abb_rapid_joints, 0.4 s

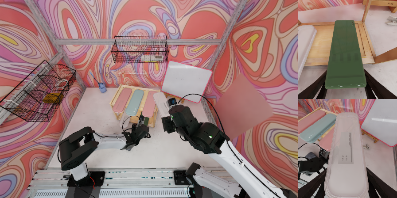R joints 42 58 72 -60 18 17, 233 -165 293, 71 21 -67, 30 -95 1, 69. L joints -58 107 51 10 -34 -29, 309 -10 39, 77 -18 -61, -25 -97 -2, 71. Camera -50 -59 795, 63 0 -77, -1 -100 0
T_ROB_R: MoveAbsJ [41.7,58.3,72.4,-59.8,18.3,16.9], vmax, fine, tool0;
T_ROB_R: g_MoveTo 68.9;
T_ROB_L: MoveAbsJ [-58.1,107.1,51.0,9.5,-34.2,-28.8], vmax, fine, tool0;
T_ROB_L: g_MoveTo 71.2;

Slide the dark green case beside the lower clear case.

T_ROB_R: g_MoveTo 28.7;
T_ROB_L: MoveAbsJ [-54.4,100.1,44.2,11.9,-30.9,-26.5], vmax, fine, tool0;
T_ROB_L: g_MoveTo 30.4;
